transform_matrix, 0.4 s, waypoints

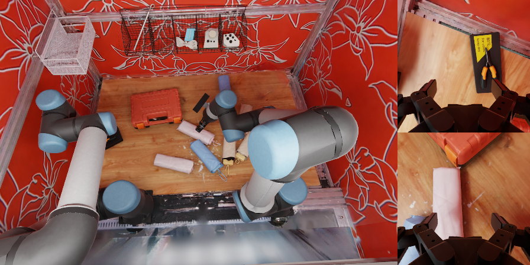R 370 -5 85, 20 31 -93, 83 -56 -1, 85. L 254 484 177, 0 0 -100, 94 35 0, 85. Camera -188 29 1033, 47 -1 -88, -5 -100 -1
right matrix: 0.527 0.826 0.201 0.370 0.767 -0.564 0.307 -0.005 0.367 -0.007 -0.930 0.085; gripper: 0.085
left matrix: -0.355 0.935 -0.004 0.254 0.935 0.355 0.000 0.484 0.001 -0.004 -1.000 0.177; gripper: 0.085

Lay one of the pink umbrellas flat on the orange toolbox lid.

right matrix: 0.492 0.849 0.192 0.340 0.786 -0.528 0.323 0.013 0.376 -0.008 -0.927 0.087
left matrix: -0.354 0.935 -0.001 0.254 0.935 0.354 0.000 0.484 0.001 -0.001 -1.000 0.178
